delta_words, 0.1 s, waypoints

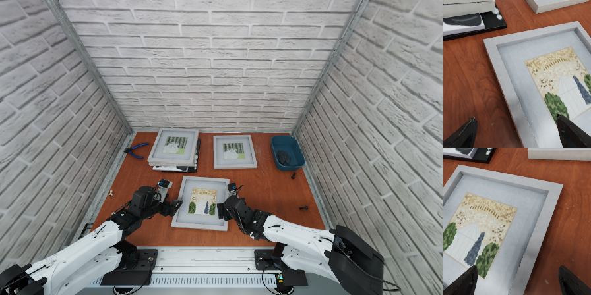R 30 733 257, -37 71 60, 92 22 32, 86. L -222 733 276, 44 68 58, 88 -19 -44, 83. Camera 802, 1 78 63, 100 -1 0

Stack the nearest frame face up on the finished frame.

R left 4 up 8 away 3 tipaway 3 cw 3 tipleft 2 close 1 L right 9 up 7 near 3 tipnear 1 cw 1 tipright 1 close 1
